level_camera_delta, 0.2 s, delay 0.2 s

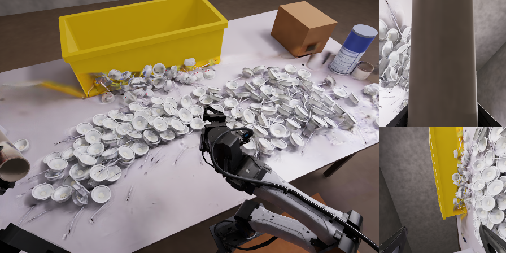R 53 560 457, -20 19 96, -5 98 -20, 92. L -526 571 322, 16 22 96, -21 -95 25, 70. Camera 874, 0 79 61, 100 0 0

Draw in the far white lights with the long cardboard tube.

R500500500500500500500 L496505500499500498458
